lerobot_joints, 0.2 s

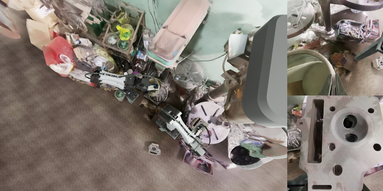R joints -95 63 40 -69 -35 -94, 84 -386 566, 57 -1 -82, -3 -100 0, 52. L joints -56 33 19 -26 1 -1, 130 40 571, 41 -65 -64, -83 -55 2, 7. Camera -171 -114 1680, 19 17 -97, 67 -74 0
{"right_j1.pos": -94.8, "right_j2.pos": 63.4, "right_j3.pos": 40.0, "right_j4.pos": -69.5, "right_j5.pos": -34.8, "right_j6.pos": -94.3, "right_grip.pos": 56, "left_j1.pos": -56.5, "left_j2.pos": 33.0, "left_j3.pos": 19.2, "left_j4.pos": -26.1, "left_j5.pos": 0.6, "left_j6.pos": -0.8, "left_grip.pos": 8}

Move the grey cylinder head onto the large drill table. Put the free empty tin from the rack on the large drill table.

{"right_j1.pos": -94.6, "right_j2.pos": 64.5, "right_j3.pos": 40.7, "right_j4.pos": -68.9, "right_j5.pos": -37.3, "right_j6.pos": -93.5, "right_grip.pos": 12, "left_j1.pos": -56.5, "left_j2.pos": 33.0, "left_j3.pos": 19.2, "left_j4.pos": -26.1, "left_j5.pos": 0.6, "left_j6.pos": -0.8, "left_grip.pos": 0}
